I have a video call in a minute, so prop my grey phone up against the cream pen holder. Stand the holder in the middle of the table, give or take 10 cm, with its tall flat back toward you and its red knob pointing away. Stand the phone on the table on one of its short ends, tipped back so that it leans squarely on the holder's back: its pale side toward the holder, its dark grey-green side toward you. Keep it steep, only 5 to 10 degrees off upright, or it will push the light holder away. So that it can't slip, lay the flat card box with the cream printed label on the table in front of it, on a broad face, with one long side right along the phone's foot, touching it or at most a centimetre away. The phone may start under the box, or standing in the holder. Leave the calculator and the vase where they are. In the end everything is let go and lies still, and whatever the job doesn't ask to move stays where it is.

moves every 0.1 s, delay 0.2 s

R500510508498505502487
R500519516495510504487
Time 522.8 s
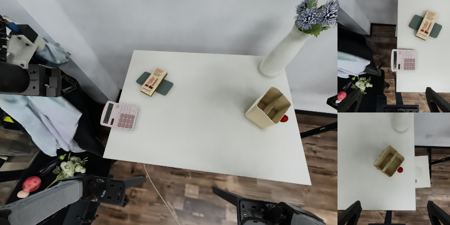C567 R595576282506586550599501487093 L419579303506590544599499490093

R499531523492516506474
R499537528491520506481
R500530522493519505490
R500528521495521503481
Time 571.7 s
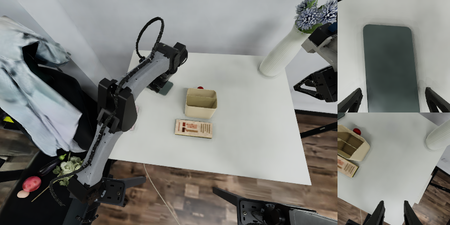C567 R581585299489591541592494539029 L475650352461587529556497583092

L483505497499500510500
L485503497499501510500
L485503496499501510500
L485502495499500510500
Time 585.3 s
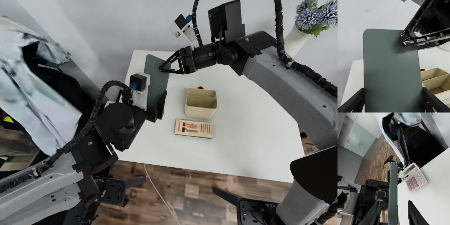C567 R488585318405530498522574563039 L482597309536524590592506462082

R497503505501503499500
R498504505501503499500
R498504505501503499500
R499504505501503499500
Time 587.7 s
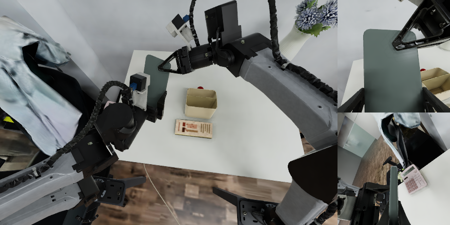C567 R487586319405530500523573564009 L481597309535524590592506462082

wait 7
L500499501500500500514
L501499501500500500512
L500499501500500500511
R501497498 L499503500
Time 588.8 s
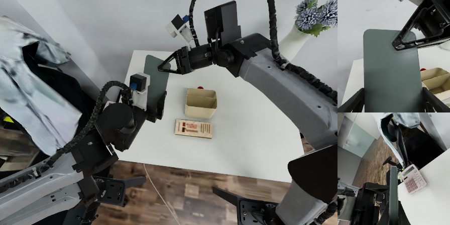C567 R486586320405531501524573564009 L481596309535524590592506462087

R501492497 L499507499498500503500
R501491497501498503492 L498508499497500504500
R501491497501498503492 L493506487497500504500
R501491496501498503492 L488504475497500505500
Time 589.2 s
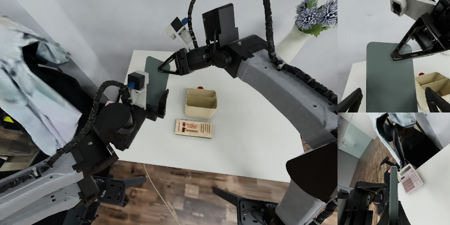C567 R486588320406533502527573563009 L482594310536520591593504462092

R514485491506498501492 L484503464496500505500
R526478485510497500492 L479511462494498507500
R528474484512497500492 L479524473492496510500
R535462479516497500492 L478528482491494514500
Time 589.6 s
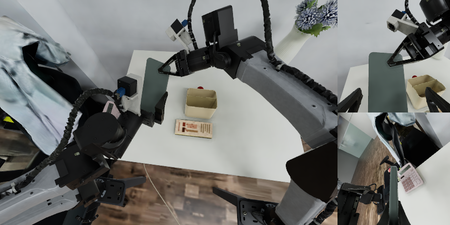C567 R487591320406534501527573563009 L482586302541514590591500458092

R539455475520496500492 L477527487490493516500
R542456469521495499492 L477521486490494517500
R532464474517495500492 L481516490492495514500
R532474473517494498492 L477507505491493516500
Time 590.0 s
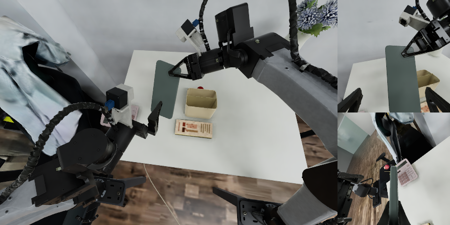C567 R496587316407538503529565570009 L478586295540518590591501459092

R534483470519493497492 L473504519488492520500
R533487471517494497492 L475504522487492521500
R534491471520493496492 L471509521484494522500
R532494473523491496492 L469518518480496524500
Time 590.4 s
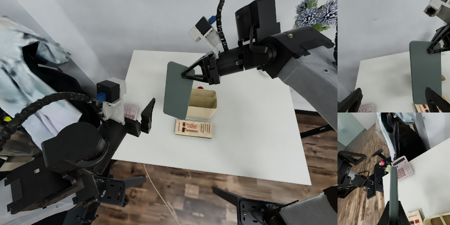C567 R505584310409542505529553579009 L473580297533523592594504466092

R525496476520491497492 L471522514481497522500
R524506480521491497492 L468524511479498521500
R522513482522490497492 L465528508476498520500
R519510485520491498492 L467527506478498518500
